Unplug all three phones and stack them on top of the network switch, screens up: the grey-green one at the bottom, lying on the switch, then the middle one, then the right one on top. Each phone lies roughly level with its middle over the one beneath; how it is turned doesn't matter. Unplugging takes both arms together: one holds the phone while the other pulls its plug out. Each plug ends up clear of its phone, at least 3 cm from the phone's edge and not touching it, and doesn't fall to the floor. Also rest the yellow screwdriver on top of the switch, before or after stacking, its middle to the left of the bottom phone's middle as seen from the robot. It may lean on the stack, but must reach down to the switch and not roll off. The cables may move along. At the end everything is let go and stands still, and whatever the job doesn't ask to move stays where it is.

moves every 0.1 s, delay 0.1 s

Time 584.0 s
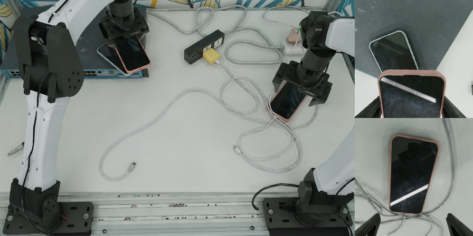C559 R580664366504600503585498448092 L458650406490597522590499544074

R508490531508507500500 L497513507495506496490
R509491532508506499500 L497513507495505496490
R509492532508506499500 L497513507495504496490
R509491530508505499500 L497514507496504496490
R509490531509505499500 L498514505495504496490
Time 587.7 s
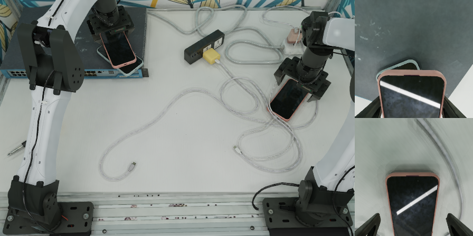C559 R584672375506600506577500437092 L448656415494598518592498540074

R499519500 L499521499497501501490
R499514501 L499516499
R498511501 L500513500
R498511500 L500508500
R498511499 L501501503
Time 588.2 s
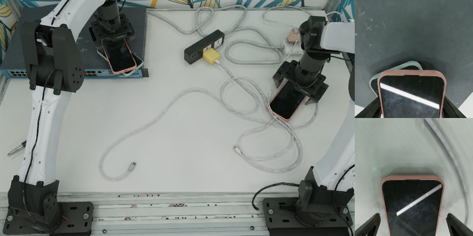C559 R584675376506600507577500437092 L448662413493599514592501540074

R498511499 L501500503
R498509499497500501470 L501499503501501500520
R498505499498500500471 L501500503501501500520
R499501501500500500484 L500500503501500500515
R500501500500501500489 L500501501
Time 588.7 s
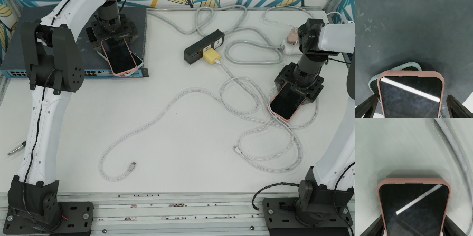C559 R584678375505600505577499437074 L448662413493599514592501539092

R500501500500501500489
R500501500499501500489
L501488498502500499500
L502474497504500497500
L511464494509503496500
L521457491514505495500
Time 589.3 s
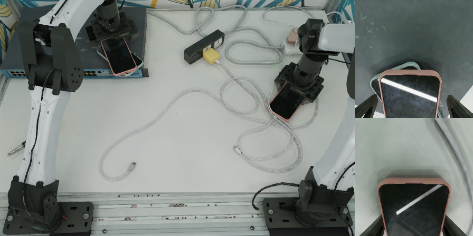C559 R584678375505600505577499436074 L448660414494598517592499539093

L521469493512505496500
L530481490510507497500
L535497485507509498500
L536507474504510500500
L539504474505510500460
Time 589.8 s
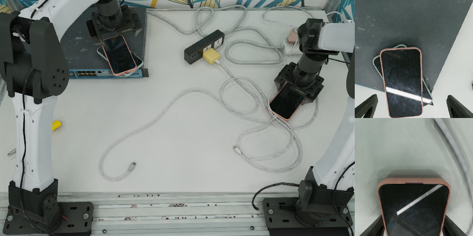C559 R584678375505600504577499436074 L455650407498596528594493533093

L541497478508510499460
L541494480510510498460
L529496487508507499473
L530498489507507499482
L534499489507507499495
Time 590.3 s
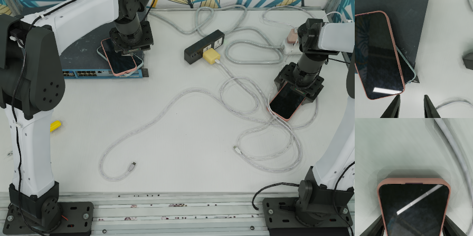C559 R584678375505600504577499436074 L469650397503594533598491519029

L538502483507508500500
L531500485506507499500
L533499486506507499500
L533498487507507499500
L538500485508508499500
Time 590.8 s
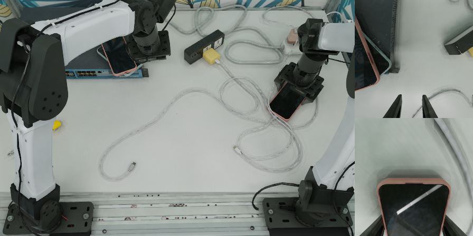C559 R584678375505600504577499436074 L481651391506592538599490507027

L531501486506506499500
L533500486506507499500
L533499487507506499500
L537500484508508499500
L529501486506506499500
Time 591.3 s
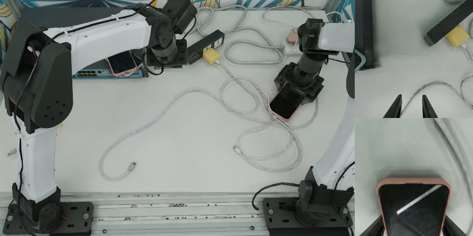C559 R584678375505600504577499436074 L494652386511589544599490496027

L532502485505507499500
L533501486506507499500
L538503483507508499500
L531504486505507500500
L533508485505508500500
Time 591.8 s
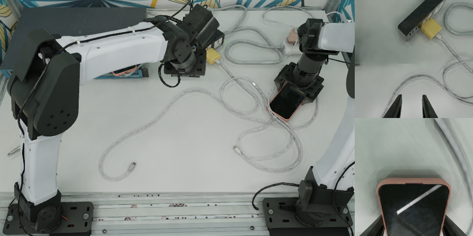C559 R584678375505600504577499436074 L507650379517586548598489484027

L533511486505508501500
L540513484506509501500
L532515487504507502500
L536513486504508501500
L537509487506508500500
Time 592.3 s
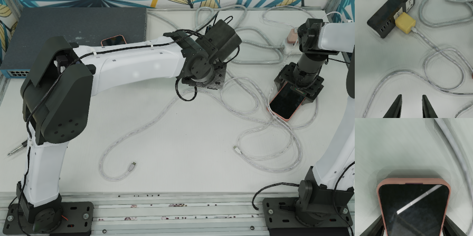C559 R584678375505600504577499436074 L519652372522583550596491473027

L544508486507509500500
L535509488505508500500
L537511486505508500500
L537511487506508500500
L544511486507509500500
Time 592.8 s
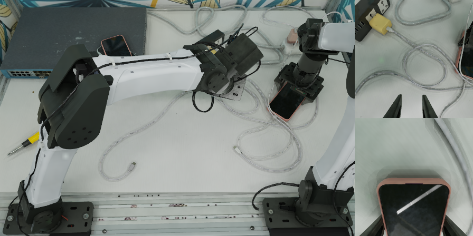C559 R584678375505600504577499436074 L531652367528580553593492463027

L536511487506508500500
L536515484506509500500
L536518484506509500500
L542521484507510499500
L534519486506508500500
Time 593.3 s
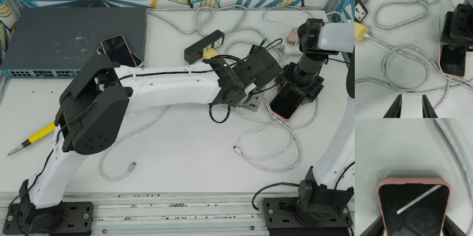C559 R584678375505600504577499436074 L544654362534576555588494453027

L532522484506508500500
L530522486506508499500
L531523488506508499500
L530524487505507499500
L523518490504505499500
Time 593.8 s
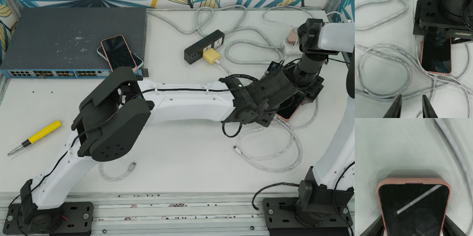C559 R584678375505600504577499436074 L554661357539574555583498444027

L520515491504504499500
L517513493504504499500
L517515493503504499500
L516517492502504500500
L515517491502504500500
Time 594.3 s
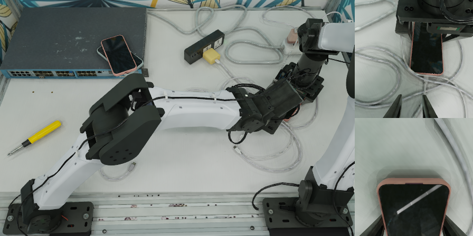C559 R584678375505600504577499436074 L559664354542572555580499440027

L515516491502503500500
L514516491502503499500
L514516491502503499500
L511515493502503500500
L509514494
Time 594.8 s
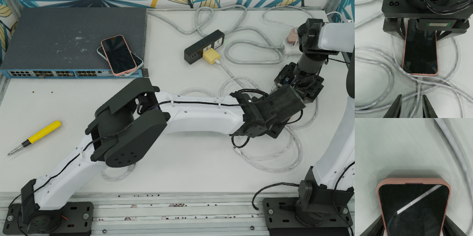C559 R584678375505600504577499436074 L561666353544571555578500438027

L508513495
L507513495
L507512495
L507512495
L506511495
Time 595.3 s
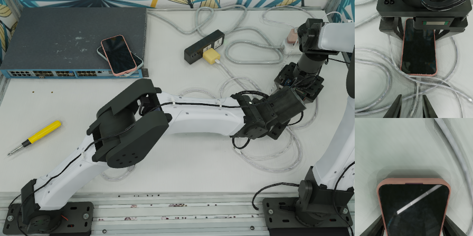C559 R584678375505600504577499436074 L562667353545570555578500437027

L504507497
L502500499
L501497501
L501497502
L500497501
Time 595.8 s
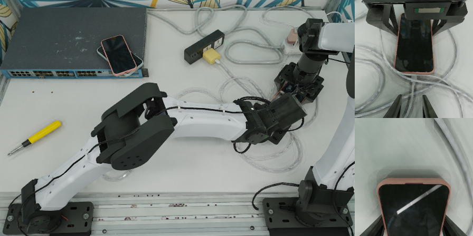C559 R584678375505600504577499436074 L564670351545570555577501436027

L500498501
hold
hold
L502504502
L505509504500502499500
L506515505
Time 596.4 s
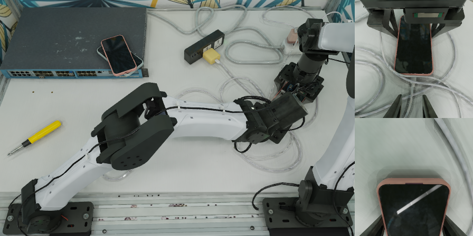C559 R584678375505600504577499436074 L564669352546570555577500436027

L504521504
L502523501
L501519501
L500515501
L499515501498501501500
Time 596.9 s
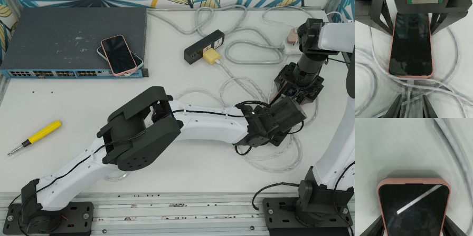C559 R584678375505600504577499436074 L566673352546569556576501435027

L497517500497501503500
L495519500497502504500
L499516504497502504500
L503511508497501503500
L506508512498501501500
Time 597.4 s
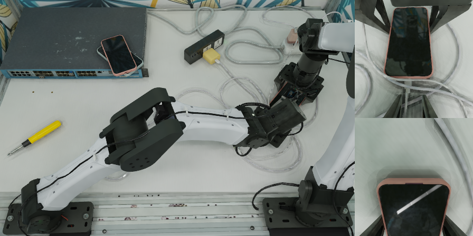C559 R584678375505600504577499436074 L567675352547569555576501435027

L505508514
L500510510498500502500
L497511506497500503500
L494512503497500503500
L495512503498500502500
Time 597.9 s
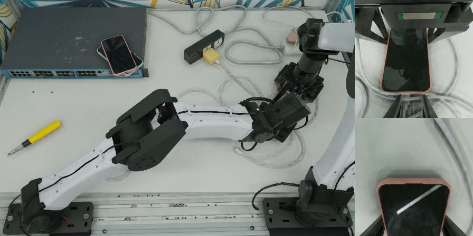C559 R584678375505600504577499436074 L570674355548568555576500434027

L495512503498500502500
L495512503498500502500
L495512503498500502474
L495511503498500502474
L499511499497501501490
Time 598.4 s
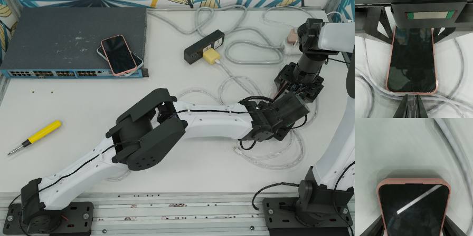C559 R584678375505600504577499436074 L569674357546568557577501436005

L498512495497502502500
L498512496498501502500
L498511496498501502500
R503502502 L497510495
R506504506 L496509494499501501500
R507506508 L491508488
R508507510 L487507483
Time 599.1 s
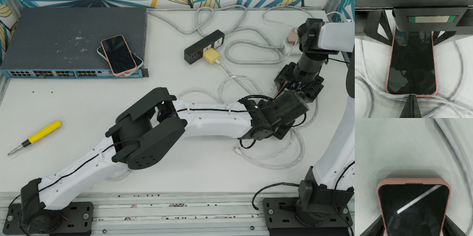C559 R584678375505600503577498436074 L569674357548567556576500435000

R507507510 L481508477498501502500
R507507510503499499490 L477507475497500505500
R507507510504499499490 L478507475497500506500
R507507510504499499490 L480507475497500507500
R507507510504499499490 L482505476498501507500
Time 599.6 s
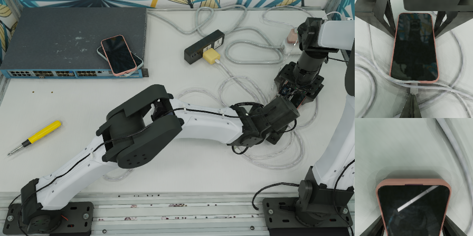C559 R584678375504600501576497436074 L566675354550566556576497435000

R507507510504499499490 L482503476497501508500
R507507510504499499490 L482503476497501509500
R507504510504499499490 L484504478497501509500
R507501509504499499490 L486504479498502508500
R506498509504499499490 L487503480498502508500
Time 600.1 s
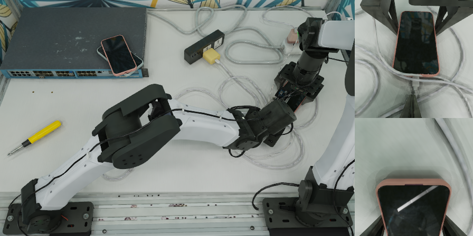C559 R584678375504600501576497436074 L564675353550565557577496436000

R506497509504499499490 L488503480498502508500
R506497509504499499490 L488503480498502509500
R506498509504499498490 L488503480498502509500
R506498509504499498490 L489504482497502508500
R506498509504499499490 L492504486497502506500
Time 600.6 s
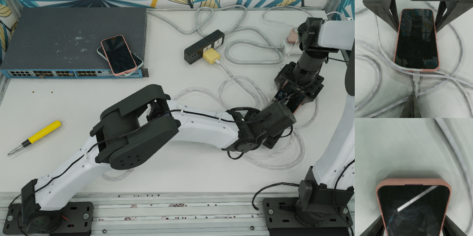C559 R584678375504600501576498436074 L562675350549566557577499436000

R506498508504499499490 L495503494498501504500
R506498509504499499490 L498498503
R506498509504499498490 L499498506
R506498509504499499490 L500498506
R506498509504499499490 L500498506
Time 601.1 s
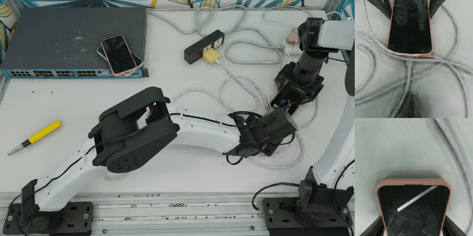C559 R584678375504600501576498436074 L561677346546570554575501434000

R506498508504499499490 L500498505
R506498509504499498490 L501498504
R506498509504499499490 L501498504
R506498509504499499490 L501498504
R506498508504499499490 L501498503
R506498509504499498490 L501498503
R506498508504499498490 L500499503
R506498509504499499490 L500499502
R506498508504499499490 L500499502
R506498509504499498490 L500499502
R506498509504499498490 L500499502
R506498508504499498490 L500499502
R506498508504499499490 L500499502
R506498508504499499490 L500499502
R506498509504499498490 L500500502
R506497509504499498490
R506498509504499499490
R505498507504499498490 L501496503
R503499505504499498490 L501493504500499500500
R501500503504499498490 L505492509
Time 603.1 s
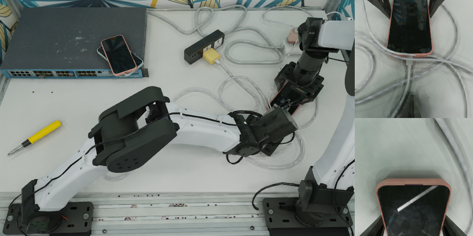C559 R584678375504600501576498436074 L561677346546571553575501434000

R499501500504499499490 L509490514
R500501500504499499490 L518490519501499498524
R501501500503499499490 L524491519502500496524
L520492513502501496517
L512499511502501498500
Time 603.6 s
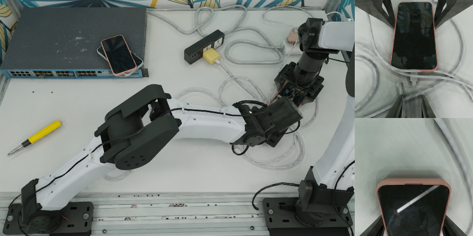C559 R584678375504600502576498436074 L564675352545572554577500436024

L511501506502501498500
L513502502502502497500
L511505500502502498500
L509507499502502498500
L508508499
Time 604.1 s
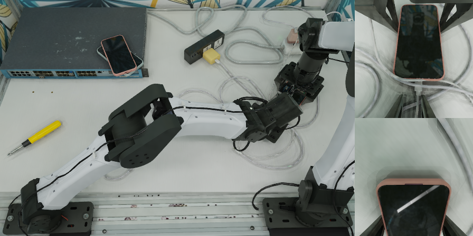C559 R584678375504600502576498436074 L564676355544571554577500436024

L508509498501502499500
L506510498501502501500
L508510500
L510510502
L509510502
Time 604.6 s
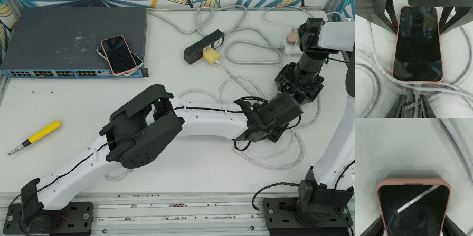C559 R584678375504600502576498436074 L565676355545571554577500436024

L508510503501502500500
L508509503
L509508503
L508508503
L506509501
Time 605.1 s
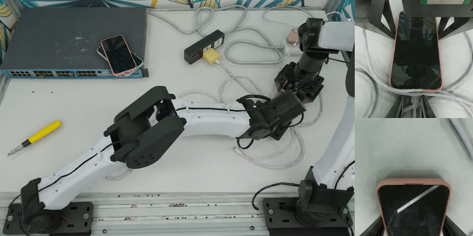C559 R584678375504600502576498436074 L567676357545571555577500436024

L505509500
L505509500
L505509500
L505508500
L505508500
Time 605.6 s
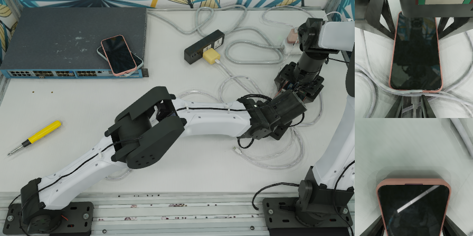C559 R584678375504600502576498436074 L567676357545571555577501436024

L505508500
L505508500
L505508500
L505508500
L505508500
L505508500
L503507497
L501506494501501497500
L497506490501501497500
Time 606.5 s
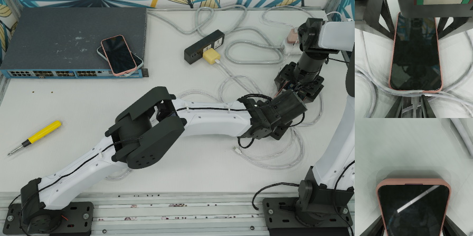C559 R584678375504600502576498436074 L568676357545571555577502436024

L494506486
L490507484499501500500
L487508481498501504500
L486506482498501506500
L485504483497501508500
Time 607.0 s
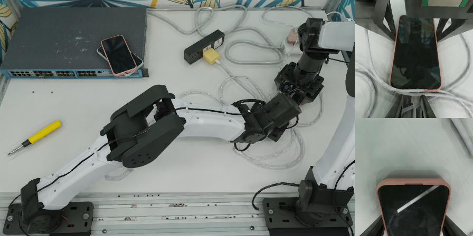C559 R584678375504600502576498436074 L567676357550566556577497436024

L487500484497501508500
L489495486497501507500
L492494489498501507500
L496493492498501506500
L498491493499501504500
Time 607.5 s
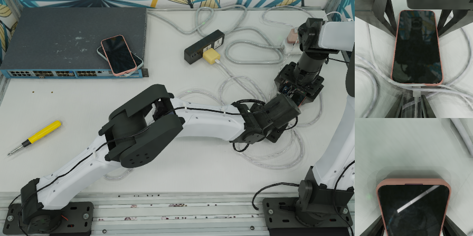C559 R584678375504600502576498436074 L566676356547569555576499436024

L501492495
L506492497
L508492499
L509493499
L508493499
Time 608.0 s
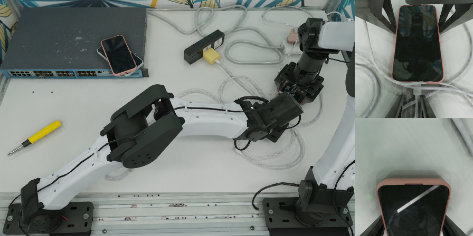C559 R584678375504600502576498436074 L565676355545571554576501435024

L506493499
L505493498
L505493498
L505493498
L505493498
L505493498
L505493498
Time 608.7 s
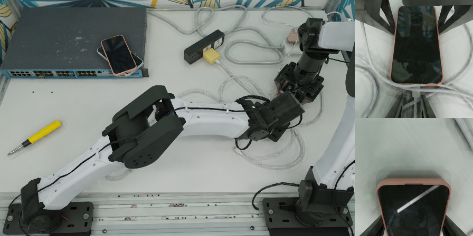C559 R584678375504600502576498436074 L566676356544572554576502435024

L505493498
L504494499
L503494500
L503495500
L502495500
L502495501
L502496500
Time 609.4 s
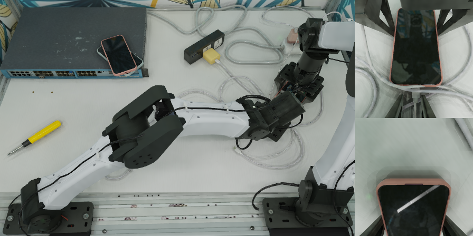C559 R584678375504600502576498436074 L566676356545571554576501435024

L501497500
L500497500
L500498500
L500498500
hold
hold
L500498500
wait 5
R501498499 L501498499
R501496498501499500490 L502498498
R501493499 L502498498
R501491500 L501499498
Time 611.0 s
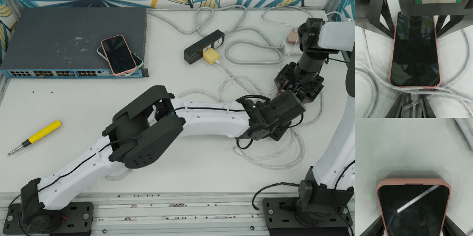C559 R584678375504600502576498435074 L567675356546571554576501435024

R500491500 L500502497
R500491500 L500502497
R500491501 L501502499
R501491502 L501502501
R501491502 L502502503
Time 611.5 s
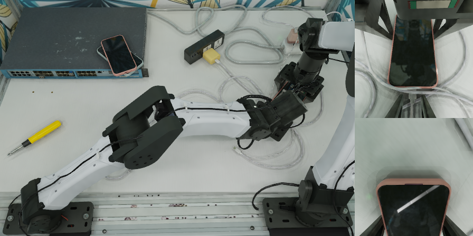C559 R584678375504600502576498435074 L568674356546570554576501435024

R501491502 L501506503
R500491502 L499509503
R500491502 L497513502
R500491502 L496517502
R500491502 L496517501
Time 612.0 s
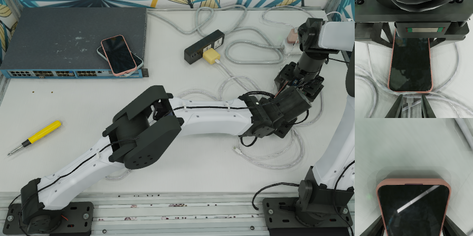C559 R584678375504600502576498435074 L569671356548569555576499435024

R500492502 L496517502
R500492503 L496515501
R500493504 L497509502
R499495504 L498503502
R499497503 L498503501
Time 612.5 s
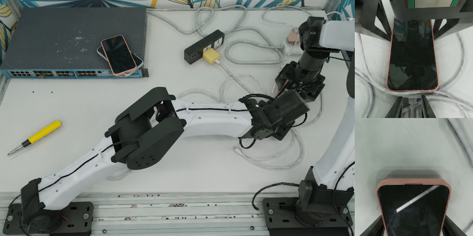C559 R585676375505600503577498437074 L569674356546570554576501435024

R499499501 L499503500
L499503500
L499502500
L499502500
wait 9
L498501499500500499500
L497502498
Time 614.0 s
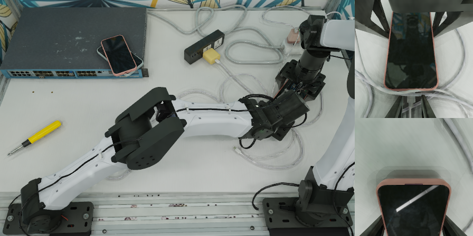C559 R584675376505600504577499437074 L569675356546570554576501435024

L497503498
L498501498
L497502498499500501492
L497503498499500502492
L498502500
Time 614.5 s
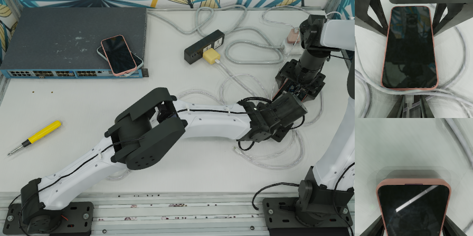C559 R584675376504600504577500437074 L569676356547569555576500435019

L499501502499500501500
L499501502
L499501502
L499501502
L499501502
L499501502499500501484
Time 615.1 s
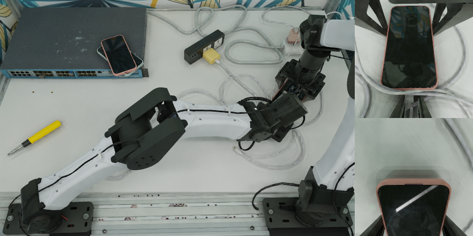C559 R584675376504600504577500437074 L569676356547569555576500435017

L499501502499500501484
L499501501500500501492
L499501501500500500492
L500501501500500500492
hold
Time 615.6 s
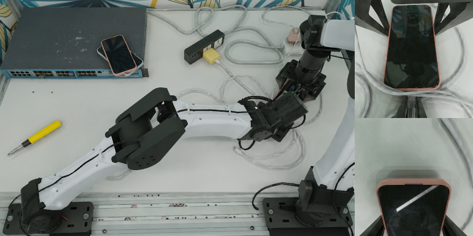C559 R585675376505600504577498436074 L569676356546570554576500435009

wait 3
R499504501 L499502501
R500506501 L500503501
R500509500 L500503501
R500512499 L501502502500499499492
R502514502 L500501500
R505515505 L499500499501499498492
R506516507 L494500493
R507517510 L488501487
R506516510 L483500481
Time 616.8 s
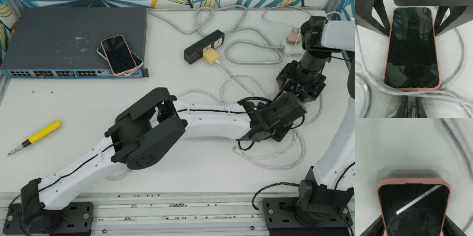C559 R585676376504600504577499436074 L569676356548569555576499435009

R506515510 L480499476499499502492
R507514511 L479500477498499505492
R510512512502499496490 L478500476498499506492
R511512513502498496490 L477501474497499508492
R512512513502498495490 L476501472497499508492
